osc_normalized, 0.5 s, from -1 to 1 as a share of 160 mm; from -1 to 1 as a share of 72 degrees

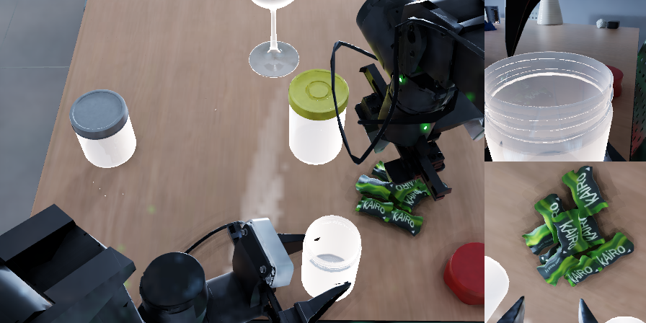R 449 -117 82, 14 5 -99, -92 -37 -15, 36. L 334 -41 43, 43 -90 -3, -90 -43 -2, 63. Camera -1 5 705, 58 6 -81, 4 -100 -5

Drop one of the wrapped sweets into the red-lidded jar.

[0.055, 0.063, -0.235, 0.014, 0.074, -0.404, 0.17, 0.000, 0.001, 0.001, 0.000, 0.000, 0.000, 0.48]
